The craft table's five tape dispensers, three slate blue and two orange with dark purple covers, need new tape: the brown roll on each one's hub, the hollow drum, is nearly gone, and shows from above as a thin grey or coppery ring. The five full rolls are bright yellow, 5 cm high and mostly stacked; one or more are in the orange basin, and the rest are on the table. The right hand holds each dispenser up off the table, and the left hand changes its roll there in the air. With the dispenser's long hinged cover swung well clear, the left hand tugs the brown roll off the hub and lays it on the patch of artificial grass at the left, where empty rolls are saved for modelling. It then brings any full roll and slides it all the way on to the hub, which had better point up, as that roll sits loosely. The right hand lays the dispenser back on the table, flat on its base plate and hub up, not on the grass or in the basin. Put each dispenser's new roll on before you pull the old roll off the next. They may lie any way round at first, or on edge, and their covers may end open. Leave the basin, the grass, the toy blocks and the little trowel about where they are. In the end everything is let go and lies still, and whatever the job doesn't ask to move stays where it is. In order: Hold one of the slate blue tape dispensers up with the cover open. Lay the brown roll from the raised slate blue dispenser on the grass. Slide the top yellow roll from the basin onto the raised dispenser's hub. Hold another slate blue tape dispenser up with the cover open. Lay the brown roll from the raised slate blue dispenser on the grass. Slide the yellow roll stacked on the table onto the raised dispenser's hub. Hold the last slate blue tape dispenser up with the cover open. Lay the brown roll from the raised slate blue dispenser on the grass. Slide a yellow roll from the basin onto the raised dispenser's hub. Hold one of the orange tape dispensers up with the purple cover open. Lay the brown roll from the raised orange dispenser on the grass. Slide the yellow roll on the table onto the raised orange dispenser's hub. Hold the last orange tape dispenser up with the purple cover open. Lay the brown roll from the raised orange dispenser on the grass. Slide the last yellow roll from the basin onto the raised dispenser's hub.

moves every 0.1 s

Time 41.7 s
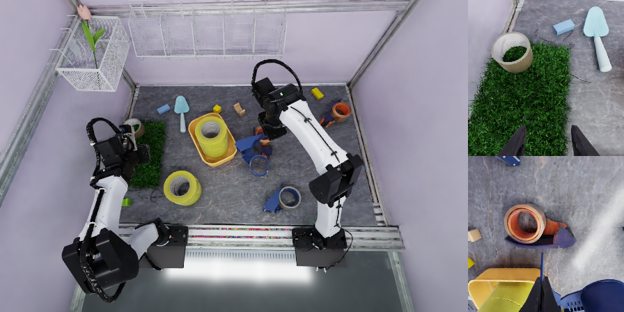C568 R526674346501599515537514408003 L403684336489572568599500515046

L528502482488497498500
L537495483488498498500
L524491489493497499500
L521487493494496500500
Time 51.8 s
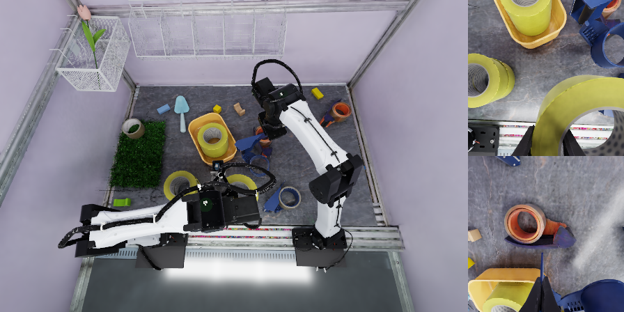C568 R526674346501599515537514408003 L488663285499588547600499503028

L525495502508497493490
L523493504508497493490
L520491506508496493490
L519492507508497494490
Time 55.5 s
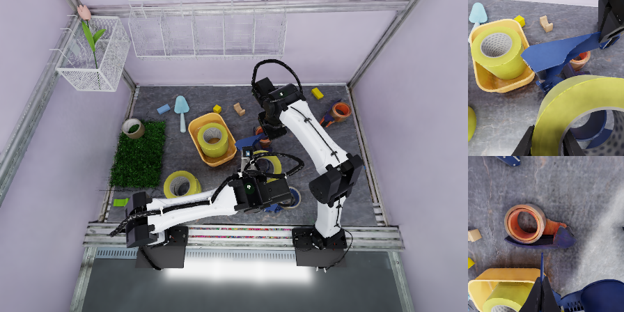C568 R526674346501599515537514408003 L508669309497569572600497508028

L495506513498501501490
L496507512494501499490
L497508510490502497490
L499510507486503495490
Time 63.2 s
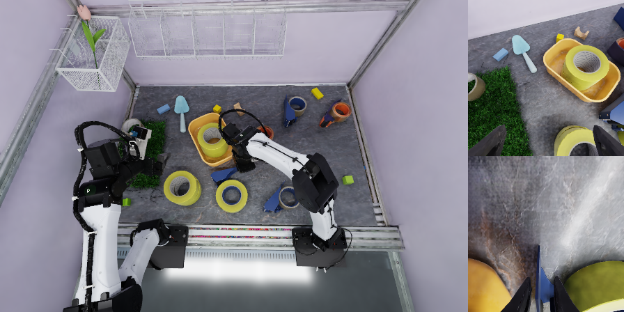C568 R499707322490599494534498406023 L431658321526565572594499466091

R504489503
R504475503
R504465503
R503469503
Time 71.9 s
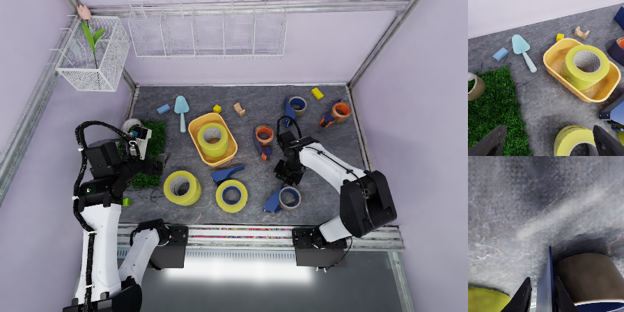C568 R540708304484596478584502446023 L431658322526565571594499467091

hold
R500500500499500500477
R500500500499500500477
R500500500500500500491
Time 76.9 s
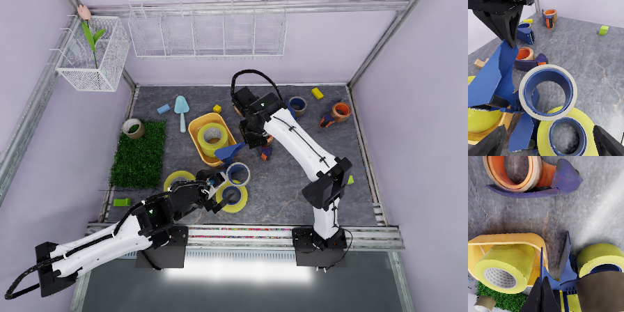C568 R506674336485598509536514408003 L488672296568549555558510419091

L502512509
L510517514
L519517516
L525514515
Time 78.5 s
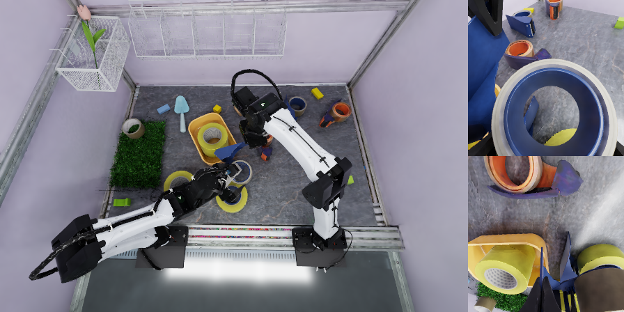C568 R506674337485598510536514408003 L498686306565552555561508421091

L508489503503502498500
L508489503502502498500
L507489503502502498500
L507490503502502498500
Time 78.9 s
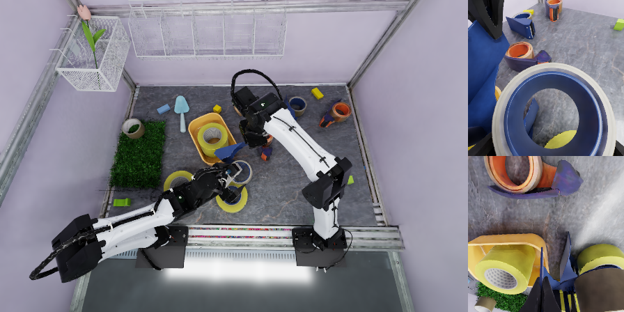C568 R506674337485598510536514408003 L499685306566551555560508421091

L506491503
L504494502
L502497501
hold
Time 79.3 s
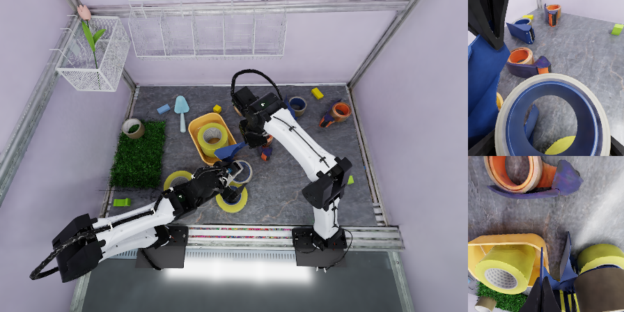C568 R506674337485598510535514408003 L500683307567549555560508420091

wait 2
L503500499
L506500498
L509499501
L511498504
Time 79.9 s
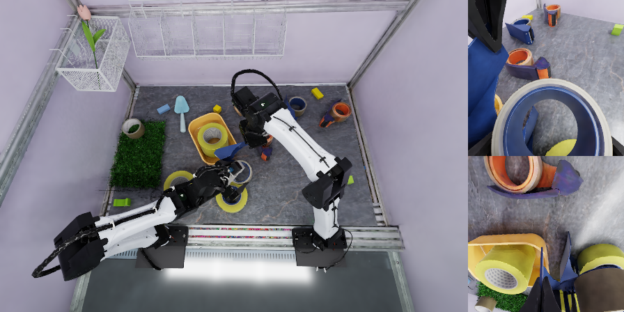C568 R506674337485598510535514408003 L502683308567550555559508420091

L508498503
L505497501
L502498499
L501498499
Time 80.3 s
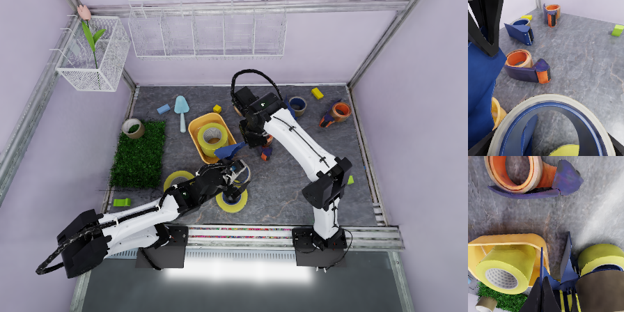C568 R506674337485598510535515407003 L503683309567550555559508420091

L501498499501500500460
L501498499501500500460
L501498500501500500460
L501498500500500500460
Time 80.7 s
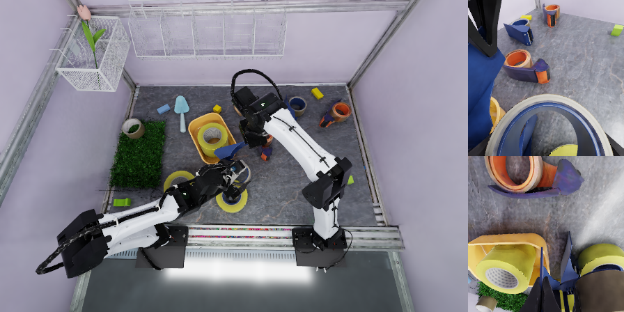C568 R506674337485598510535515408003 L503683308567550555559508420087

L500498500500500500460
L501494501
L502490503
L502479501
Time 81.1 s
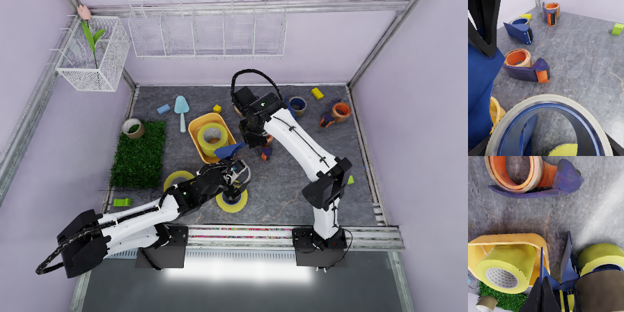C568 R506674337485598510535515408003 L503682308566552554559508420087

L502467500
L501456499502500497490
R502502500 L501446498503500495490
R503503501 L503437499505500493490
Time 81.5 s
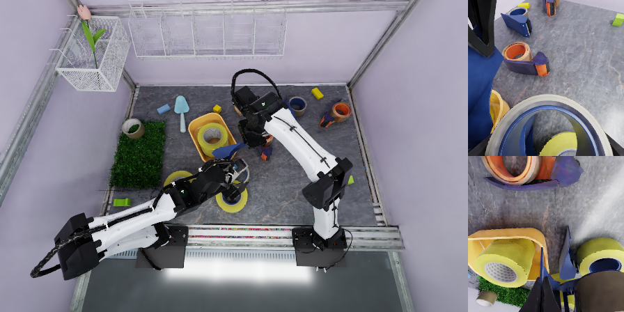C568 R504673335481598507535514407003 L501680306562559551558509419087

R505504503502500496498 L505428501507500491490
R506506506503500495498 L507434504508499489490
R502505504 L500465501504499494490
R499504501 L494504497
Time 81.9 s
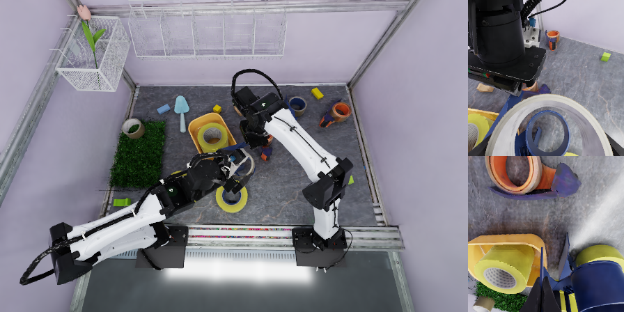C568 R507674336486599510537514408003 L505657308569545557560508420087

R497502501 L494518496497500505490
R496501500 L495517496497501505490
R496500500 L495516496497501504490
R496500500 L496516496497501504490
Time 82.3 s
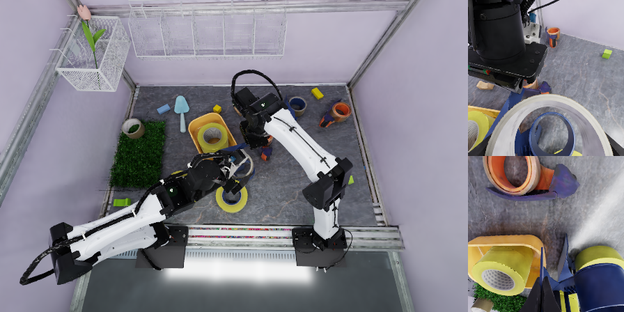C568 R507674336487599509537514408003 L504659308568547556560509420087

R497500501 L497513496497501503490
R497500501 L498507498
R497500501 L500502499
R498500501
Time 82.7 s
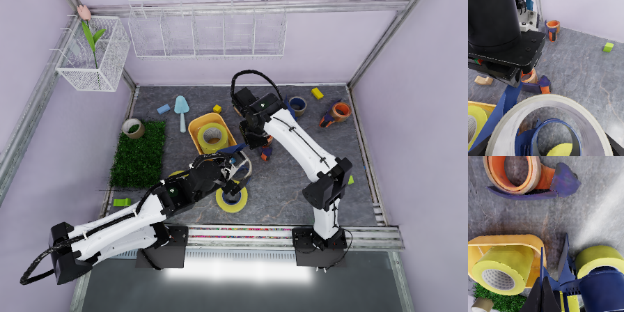C568 R507674336486599509537514408003 L503662307567550555560509420087

hold
hold
hold
hold
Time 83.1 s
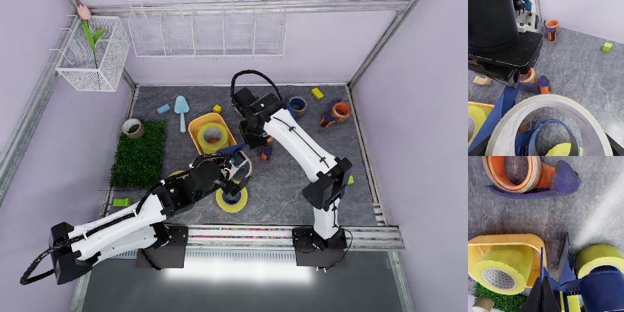C568 R506674336486599509537514408003 L503662307567550555559508420087

hold
L486497506500495500490
L472494513499489499490
L460491518498485499490
L468490514498487499490
L467495514498486500490
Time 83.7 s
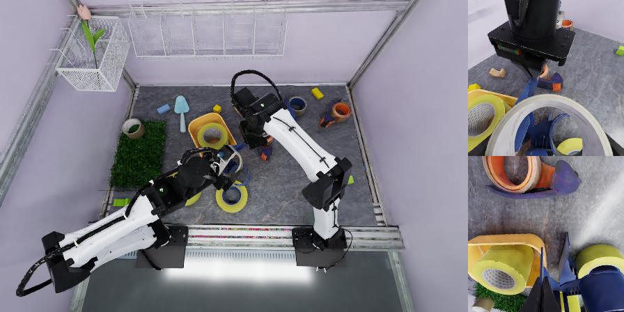C568 R506674336486599509536514408003 L495660311562550561567507426087

L464499516497485500490
L455497521497482500490
L464497515498486500490
L466501513498486500490
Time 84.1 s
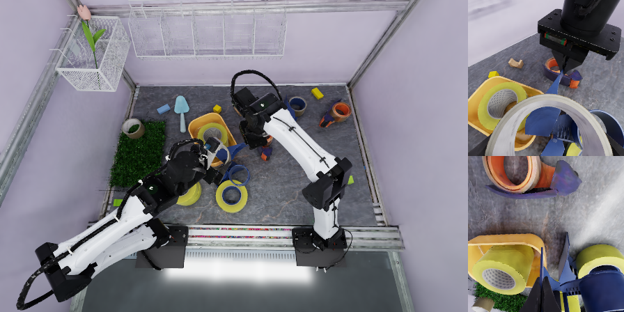C568 R506674336486599509536514408003 L484660317553551568577505436087

L464504514498485500490
L455505519497482500490
L465502514498486500490
L466502513498487500490
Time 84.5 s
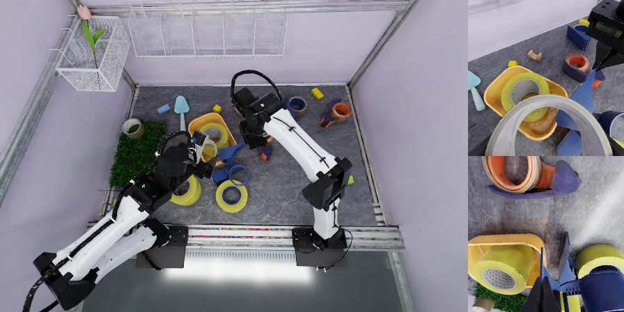C568 R506674336486599509536514408003 L473661323542553573586503448087

L465505513498486499490
L457507517498483499490
L468505511498488499490
L470505511498489499490
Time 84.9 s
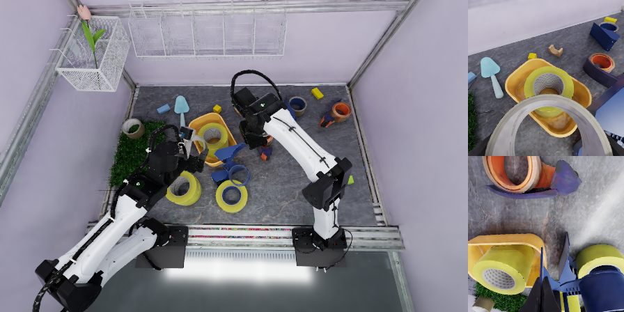C568 R506674336486599509536514408003 L462663328531555578592503462087

L468505513498488499490
L460508516498485499490
L470507512498488499490
L472510513498488499490
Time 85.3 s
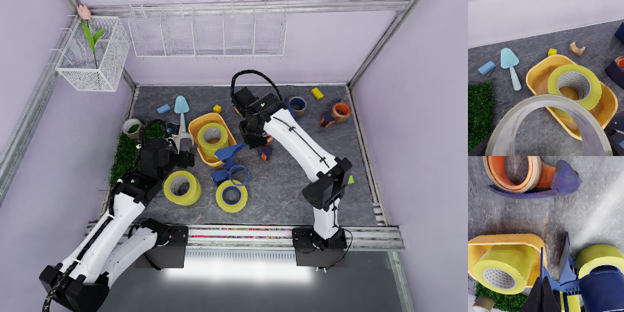C568 R506674336486599509536514408003 L451666332520557580597502475087

L470511515498488498490
L462513519498485498490
L471508515500488499490
L473507516501489499490
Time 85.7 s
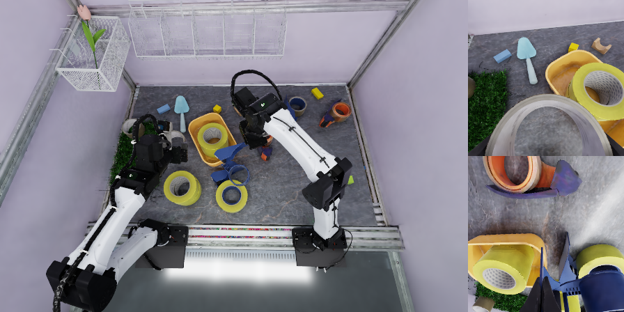C568 R506674336486599509536514408003 L441671336509561579599501488087

L470508517501488499490
L461512521500485499490
L471509516500488499490
L472509516501488499490
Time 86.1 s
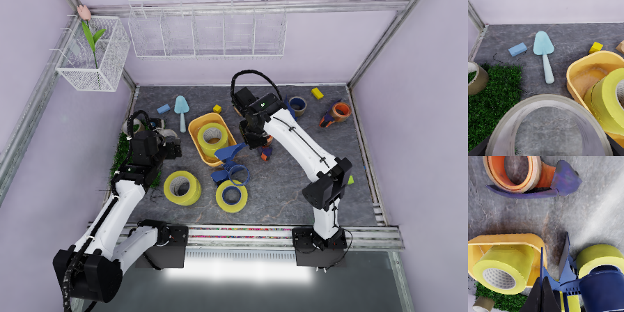C568 R506674336486599509536514408003 L432676341500563578600500500087

L469509517502487499490
L461514520501484499490
L469511516501487500490
L469510516502487500490
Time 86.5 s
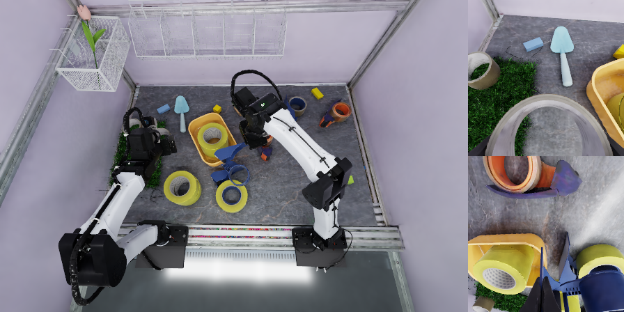C568 R506674336486599509536514408003 L423681346491565576599499512087

L466510517502486500490
L459515520501484501490
L467511516501487501490
L469508517503487501490
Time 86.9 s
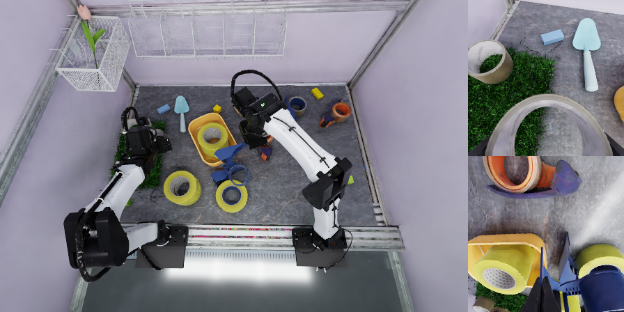C568 R506674336486599509536514408003 L414689349483568571597500524087

L468507520505487501490
L462513523504485502490
L468508519503488502490
L474508522505491502490
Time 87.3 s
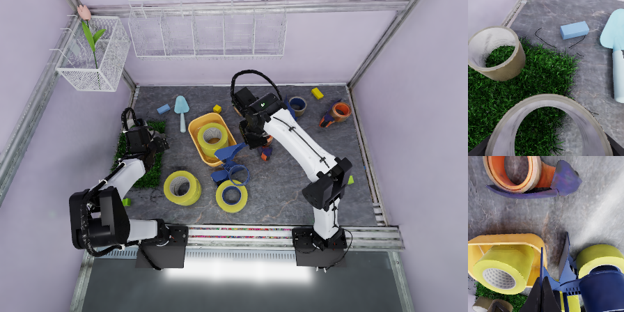C568 R506674336486599509536514408003 L406698352476570567594500533087

L478509526507493502490
L478518529507493502490
L482513523506494502490
L484508523507495503490
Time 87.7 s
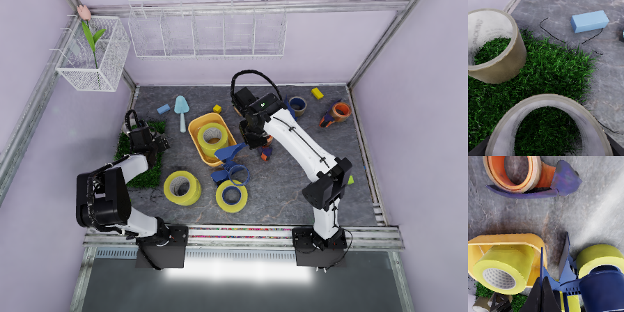C568 R506674336486599509536514408003 L402707356474571566593500537087

L485504524508496503490
L486501520506496503490
L488499513504497502490
L491498506502497501490
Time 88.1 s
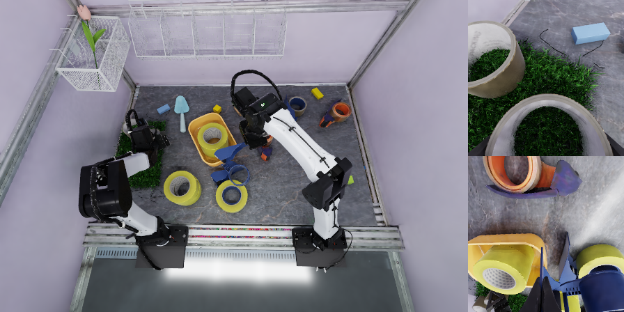C568 R506674336486599509536514408003 L401708360473567569593499538087

L492498504501497501490
L493499504
L493499504
L493499504501498501514
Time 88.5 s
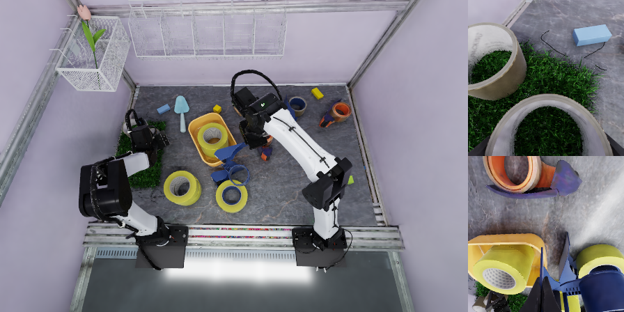C568 R506674336486599509536514408003 L400708361472566569592499538087

L494499503501498501506
L497499501500499501505
L499498501
L500498501
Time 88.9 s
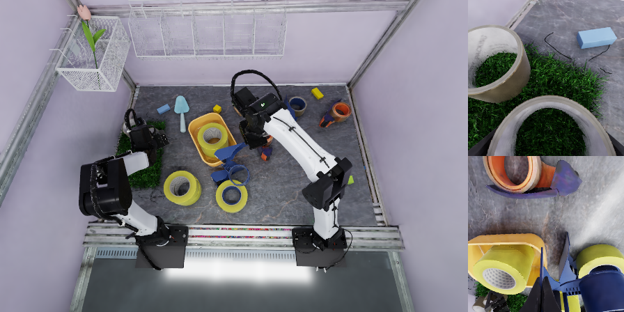C568 R506674336486599509536514408003 L399708362470566569592500540091

hold
L507486486
L513473473
L518458463
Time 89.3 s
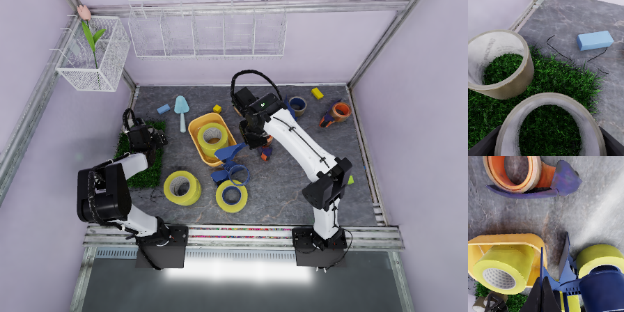C568 R506674336486599509536514408003 L399702359469565570592500540091

L519451459
L516473469497500499500
L511499476493500498500
L507518482491500498500
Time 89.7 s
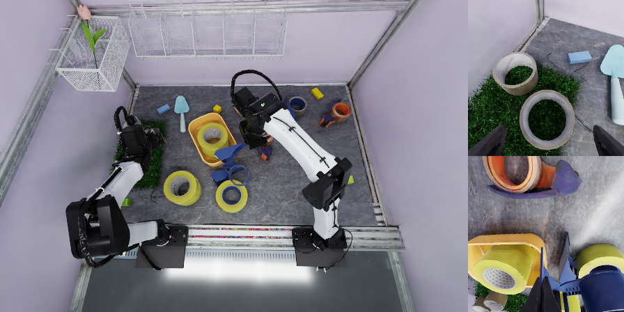C568 R506674336486599509536514408003 L402688353469561573591498541091

L506519485492501498500
L505514489494501499500
L505513490495501499500
L505510492496501499500
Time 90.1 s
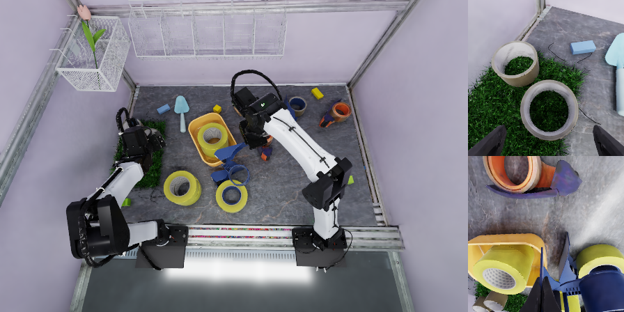C568 R506674336486599509536514408003 L403692351469565570591500541091

L504506495
L502501498
hold
L500497501
L500497501
L500497501
L500497501
L500497501
L500497501
L500498501
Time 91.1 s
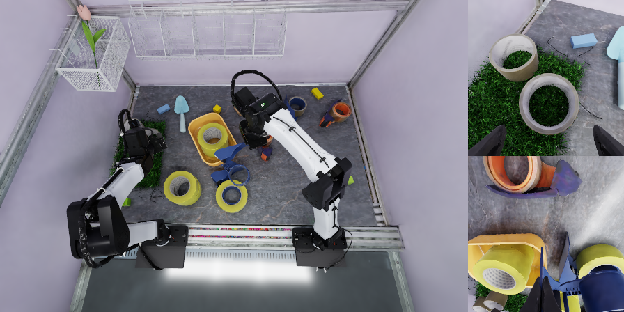C568 R506674336486599509536514408003 L403693349470566568591500540091

hold
hold
hold
L508496488497502499460
L515494475494504498460
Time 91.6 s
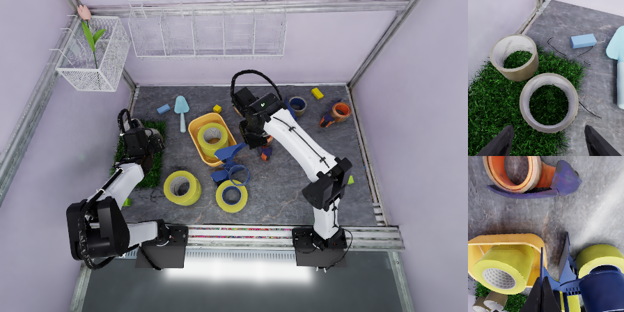C568 R506674336486599509536514408003 L404692348470566569592500540063

L521492463491506497472
L517499468490505497494
L518507465487505497500
L520511461484506496500
